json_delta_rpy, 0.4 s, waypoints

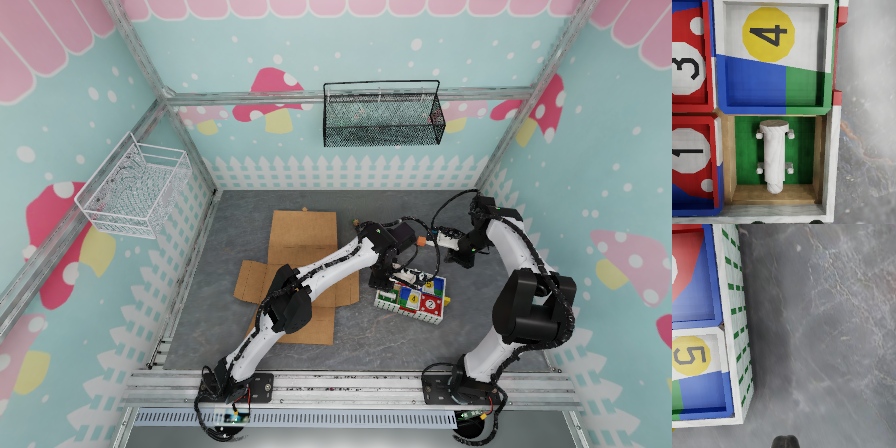R 340 -315 115, 10 25 -96, 94 -34 0, 0. L 257 -118 99, -8 -23 -97, -96 30 1, 20. Camera -89 23 881, 59 1 -80, 1 -100 -1

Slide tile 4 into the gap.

{"right": {"position": {"x": -0.1, "y": -0.1, "z": 0.0}, "rotation": {"roll": -0.1, "pitch": 0.0, "yaw": 0.0}}, "left": {"position": {"x": 3.7, "y": 2.5, "z": 9.6}, "rotation": {"roll": -0.1, "pitch": -1.0, "yaw": 0.1}, "grip": 0.20}}
